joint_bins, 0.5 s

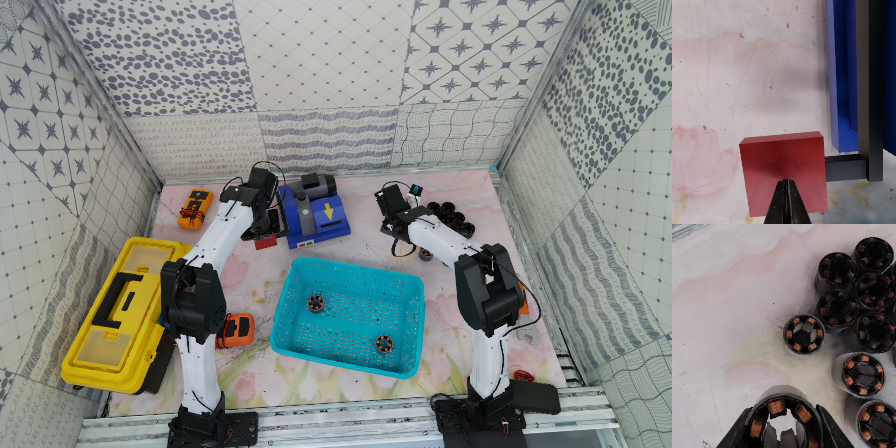R joints 22 116 87 -33 25 43, 479 -196 83, 52 -25 -82, -46 -88 -3, 42. L joints -16 121 109 -61 -9 -22, 466 199 114, 29 5 -96, 13 -99 -2, 2. Camera -108 22 995, 56 -2 -83, -6 -100 -1

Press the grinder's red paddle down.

126 136 127 139 127 125 85 128 128 128 128 128 128 5
